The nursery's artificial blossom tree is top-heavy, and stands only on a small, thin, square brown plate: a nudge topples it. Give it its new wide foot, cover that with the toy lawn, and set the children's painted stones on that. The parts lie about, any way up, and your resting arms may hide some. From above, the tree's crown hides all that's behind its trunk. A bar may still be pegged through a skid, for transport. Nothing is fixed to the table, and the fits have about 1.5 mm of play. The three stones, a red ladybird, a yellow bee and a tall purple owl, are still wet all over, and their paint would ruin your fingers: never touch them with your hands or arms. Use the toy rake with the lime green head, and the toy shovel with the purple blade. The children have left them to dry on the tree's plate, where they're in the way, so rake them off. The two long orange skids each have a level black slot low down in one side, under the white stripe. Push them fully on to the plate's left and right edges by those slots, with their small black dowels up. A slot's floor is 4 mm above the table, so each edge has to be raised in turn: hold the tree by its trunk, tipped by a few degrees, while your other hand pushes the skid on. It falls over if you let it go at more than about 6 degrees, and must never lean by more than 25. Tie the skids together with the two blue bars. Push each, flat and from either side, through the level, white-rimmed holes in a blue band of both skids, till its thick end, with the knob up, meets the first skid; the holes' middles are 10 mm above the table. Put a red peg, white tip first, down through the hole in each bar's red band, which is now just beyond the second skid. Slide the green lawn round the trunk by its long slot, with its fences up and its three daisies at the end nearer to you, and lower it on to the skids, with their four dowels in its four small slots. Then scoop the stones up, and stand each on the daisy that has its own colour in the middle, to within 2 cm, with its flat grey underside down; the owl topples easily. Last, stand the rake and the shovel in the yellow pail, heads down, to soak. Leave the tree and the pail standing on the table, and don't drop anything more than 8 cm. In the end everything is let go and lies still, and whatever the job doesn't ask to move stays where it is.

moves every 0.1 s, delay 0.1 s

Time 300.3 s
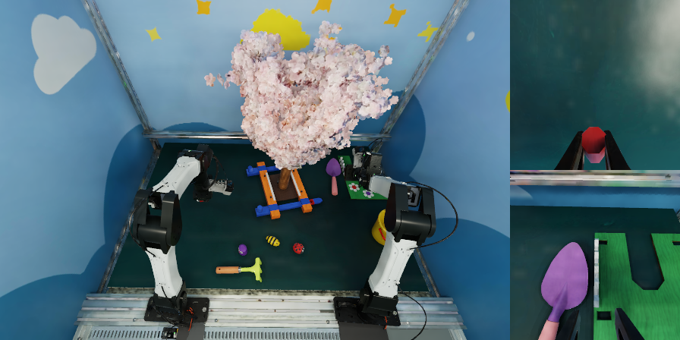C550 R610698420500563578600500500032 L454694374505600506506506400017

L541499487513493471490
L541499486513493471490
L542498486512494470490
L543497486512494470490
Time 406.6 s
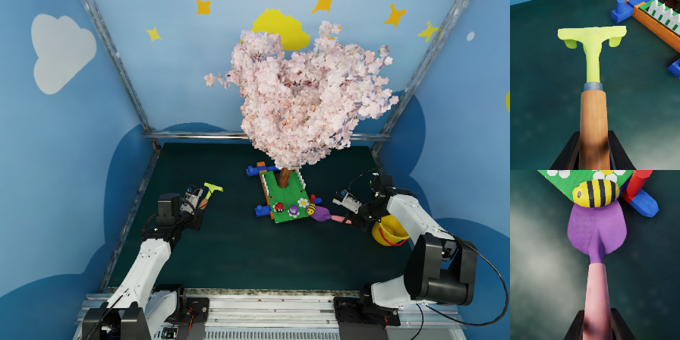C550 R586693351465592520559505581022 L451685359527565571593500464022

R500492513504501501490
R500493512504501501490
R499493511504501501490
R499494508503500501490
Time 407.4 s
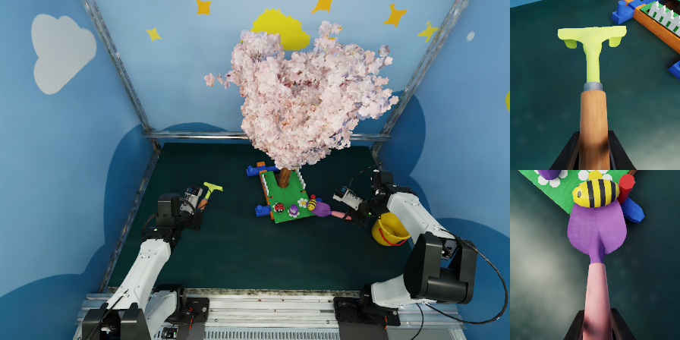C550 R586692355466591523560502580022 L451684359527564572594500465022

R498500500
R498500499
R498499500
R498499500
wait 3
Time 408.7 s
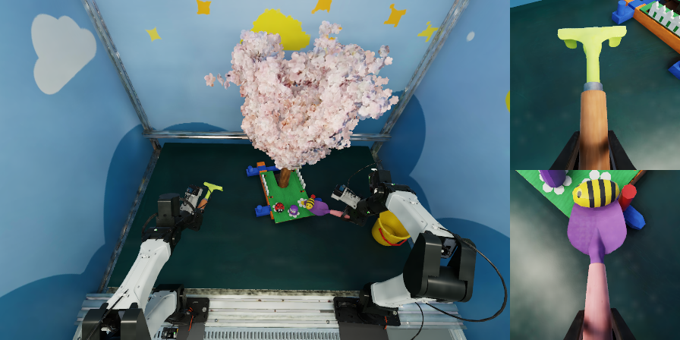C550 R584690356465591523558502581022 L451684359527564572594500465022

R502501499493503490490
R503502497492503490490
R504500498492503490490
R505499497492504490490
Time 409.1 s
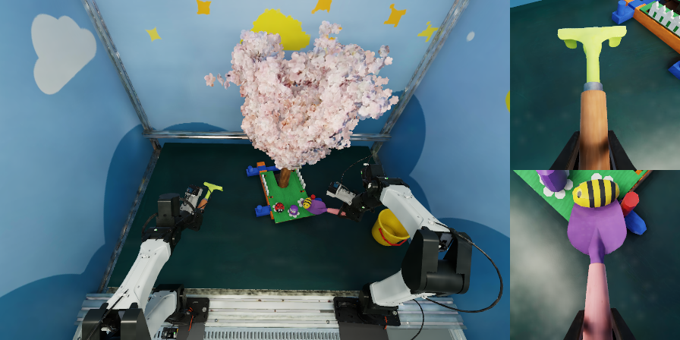C550 R582689358470594519557502582022 L451684359527564572594500465022

R506498496493504490490
R506497495493503490490
R506498495493503490490
R505498496493503491490
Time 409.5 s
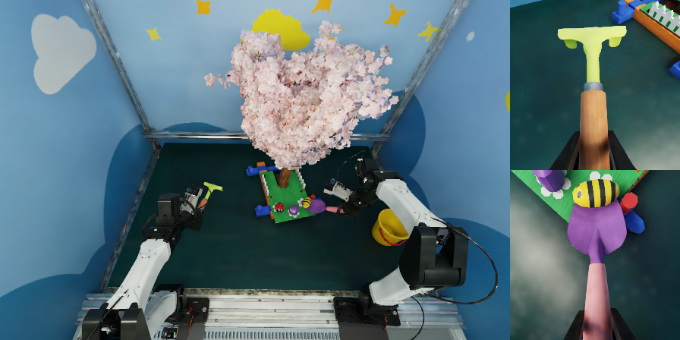C550 R581687359476596515558502581022 L451684359527564572594500465022

R505499495493503491490
R506498495494503491490
R506498495494503491490
R506498496494502491490
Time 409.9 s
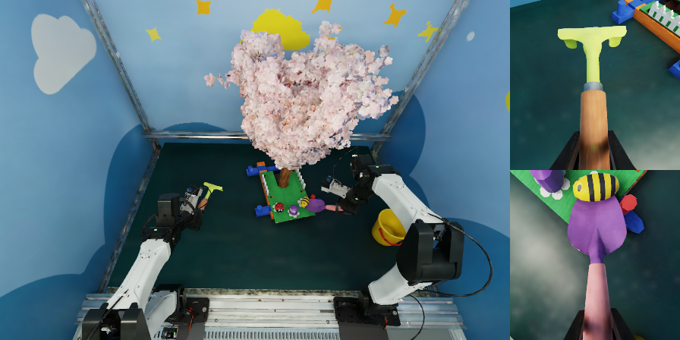C550 R580685359481597512558502581022 L451684359527564572594500465022

R506498496494502491490
R506498496494502491490
R507500494495502492490
R508502494495503494490
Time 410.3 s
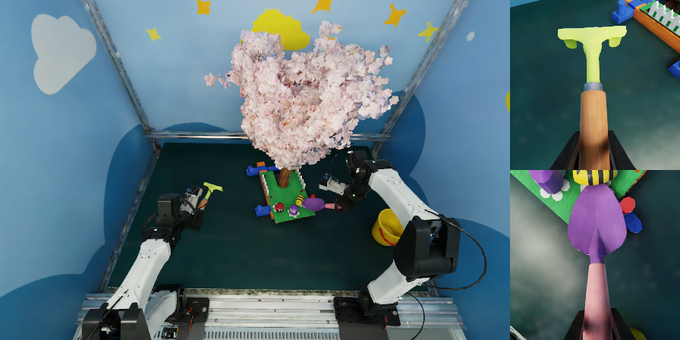C550 R579683360485598509558502581022 L451684359527564572594500465022

R509504493496503495490
R509504495497502495490
R509503495497502495490
R509503495497502495490
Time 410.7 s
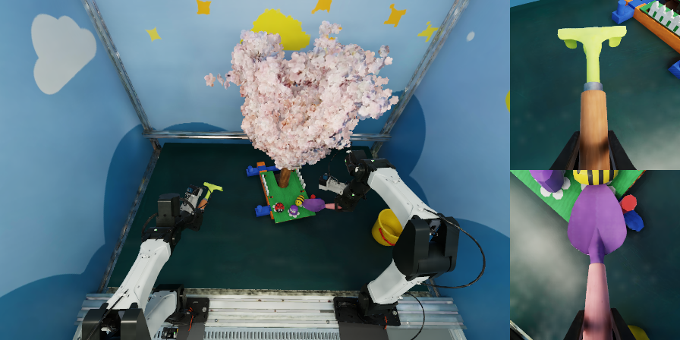C550 R579683360486599507559502581022 L451684359527564572594500465022

R507503496498501496490
R505502498499501497490
R504502498
R504502498
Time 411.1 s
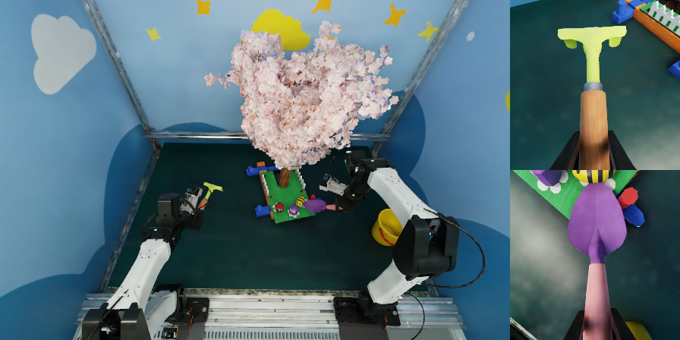C550 R580683359488599506560502580022 L451684359527564572594500465022

R503502498
R503502498
R503502498
R503502498
R503502498
R503502498
R503502499
R503502498
R503502498
R502502498
R502501499
R502501499
R502500499
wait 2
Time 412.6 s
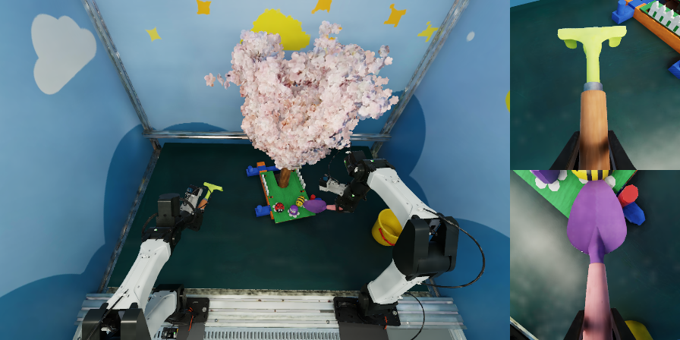C550 R580684359489599506560502580022 L451684359527564572594500465022

hold
hold
R505500496 L506499494500506500490
R510500492 L513498488500511499490
R514500489 L523498479501518499490
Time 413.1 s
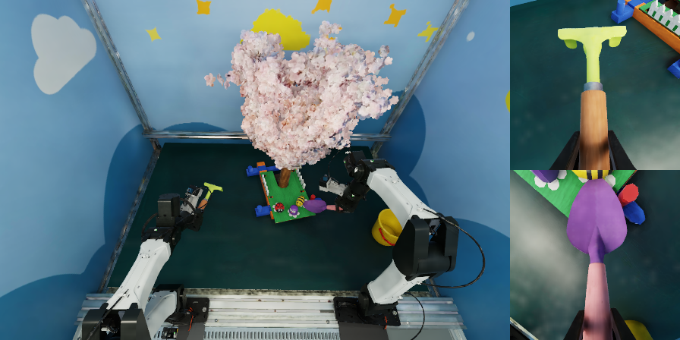C550 R580684359490599506560501580022 L451684358528565571593500464022

R517499487 L530498473501524498490
R516497488 L534501469501527498490
R514496489500497502490 L537503468500529498490
R512490489501496503490 L539506467500530498490
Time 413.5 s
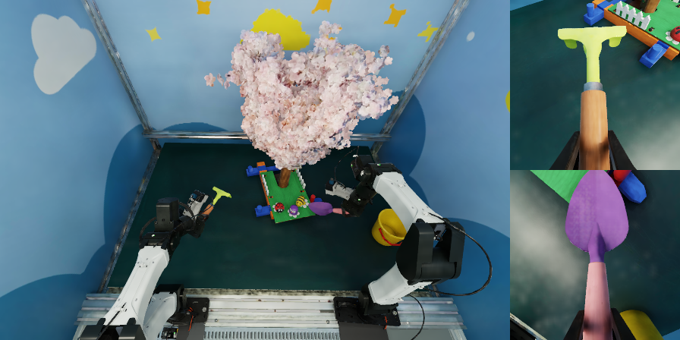C550 R587685355493600505563501578022 L457683351542563566585499447022

R510484489501496504490 L540507466500531498490
R506476480502493507490 L538509465501531498490
R500469474505491512490 L538510465501530498490
R493472481506491513490 L527506474501522498490
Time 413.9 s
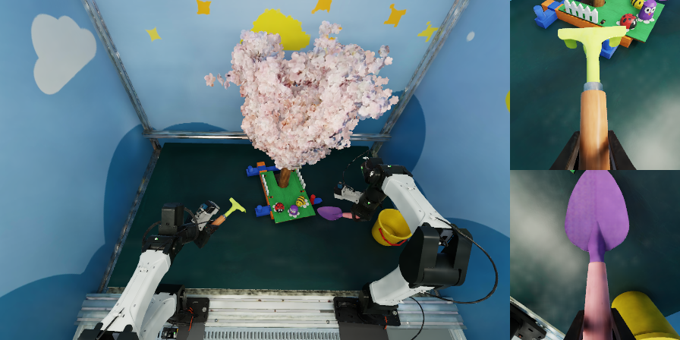C550 R594683349497600501563501578022 L468686342559562552567498426022

R482486478507488517490 L524505478502520498490
R472502475507486520490 L522505480502519497490
R468510470508484524490 L525508477502520497490
R463509477512483526490 L528511474501523497490
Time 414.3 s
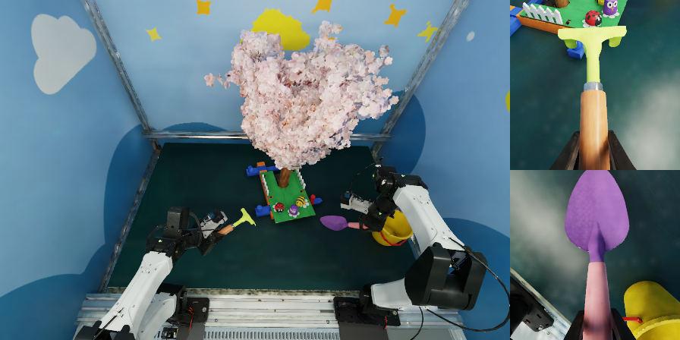C550 R595682337491600499558506581022 L474688336568561541553498415022

R459508486516481529490 L530512473502525497490
R461504498516483526490 L525508479503521497490
R459504504516483527490 L526512478503521496490
R455505509518482529490 L528514476504523496490
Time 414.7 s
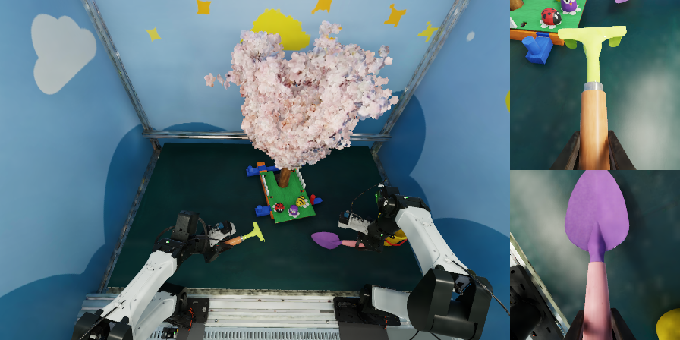C550 R589689326476597499546513588022 L481693328575561526535497406022

R460502511516485525490 L524509480504519496490
R460499514517486525490 L524510480504520495490
R459497519518486525490 L526513480504521495490
R463496518516488523490 L523510482503518495490
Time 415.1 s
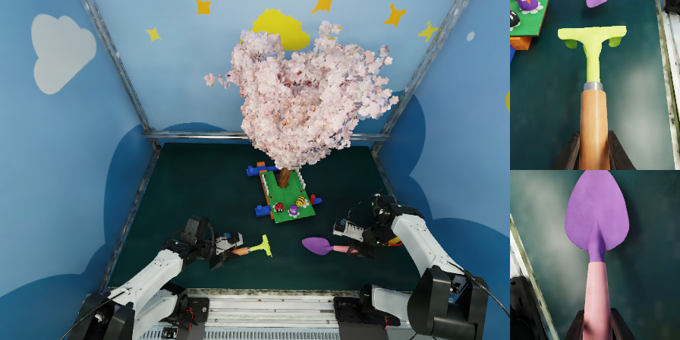C550 R582695324462593499535515593022 L488699322579560512517497402022

R458498522515487525490 L519516485503515495490
R453501527515485528490 L515520489504513495490
R448505533515484529490 L513518492504511495490
R448502539516485529490 L510513496504508495490
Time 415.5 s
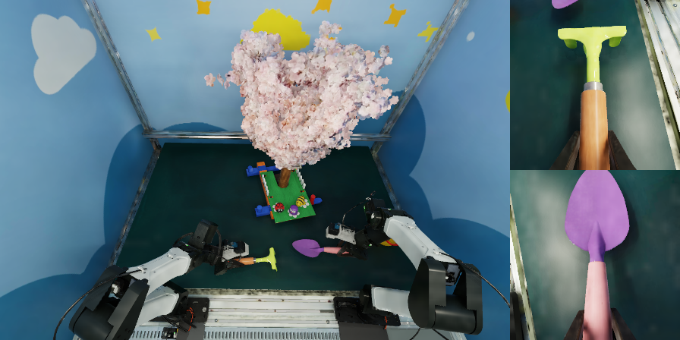C550 R574701325451587497522516596022 L492707317580560500504495400022

R450497544517487528490 L508505500506505494490
R459491538516490525490 L506503498504504496490
R465491535515492523490 L505501497502504497490
R469490532515494522490 L504500496501503498490
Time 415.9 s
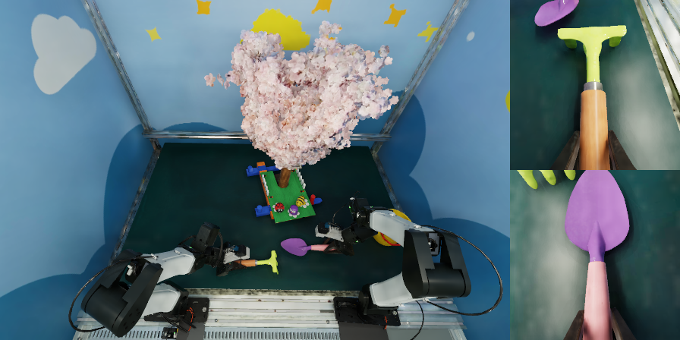C550 R565708331441580494510515598022 L493710317582558500501499400022

R470492530514494521490 L503500495500503498490
R471491527513494519490 L503500495500503499490
R474489523511495518490 L502500495499503499490
R478489519510495516490 L502500495499503499490
